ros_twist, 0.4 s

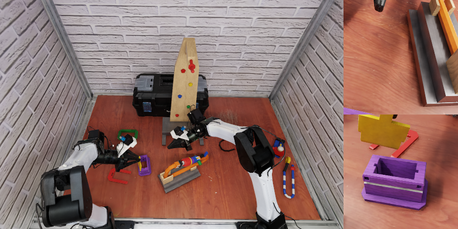R 330 64 93, -34 88 -34, 93 37 3, 0. L 255 210 119, 19 -84 -50, -91 -35 24, 14. Camera -116 65 887, 63 -1 -78, 1 -100 1

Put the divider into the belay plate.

right_twist: {linear: {x: 0.000, y: 0.000, z: 0.000}, angular: {x: 0.00, y: 0.00, z: 0.00}}
right_gripper: {position: 0.000}
left_twist: {linear: {x: 0.013, y: -0.012, z: -0.032}, angular: {x: -0.14, y: -0.29, z: -0.20}}
left_gripper: {position: 0.000}
